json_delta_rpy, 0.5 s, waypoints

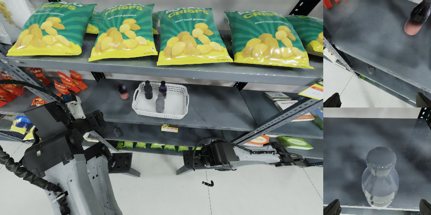R 142 -411 -278, 87 -6 -49, -7 -100 0, 93. L 157 287 166, 74 22 -63, 33 -94 6, 86. Camera -85 -2 561, 59 -4 -81, -4 -100 2

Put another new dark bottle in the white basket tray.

{"right": {"position": {"x": 42.2, "y": -4.0, "z": -18.9}, "rotation": {"roll": 0.4, "pitch": -1.2, "yaw": -0.6}}, "left": {"rotation": {"roll": -0.1, "pitch": 0.0, "yaw": -0.1}}}
